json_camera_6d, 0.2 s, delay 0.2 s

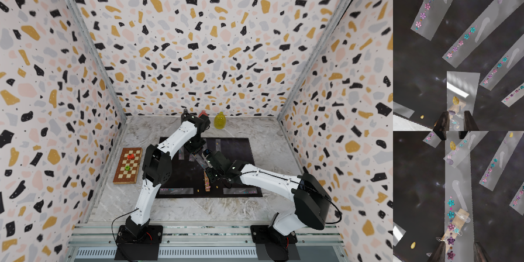R 69 206 848, -33 18 93, 82 -43 38, 31. L -9 119 899, -1 64 77, 78 -48 41, 15. Camera 878, 1 -65 -76
{"right": {"position": [0.069, 0.206, 0.848], "rotation": [-0.468, -0.884, 0.008, 0.819, -0.430, 0.379], "gripper": 0.031}, "left": {"position": [-0.009, 0.119, 0.899], "rotation": [-0.629, -0.600, 0.494, 0.777, -0.479, 0.408], "gripper": 0.015}}

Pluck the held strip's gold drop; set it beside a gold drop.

{"right": {"position": [0.070, 0.204, 0.849], "rotation": [-0.463, -0.887, 0.008, 0.823, -0.426, 0.375], "gripper": 0.020}, "left": {"position": [-0.010, 0.126, 0.905], "rotation": [-0.640, -0.600, 0.480, 0.768, -0.510, 0.387], "gripper": 0.014}}
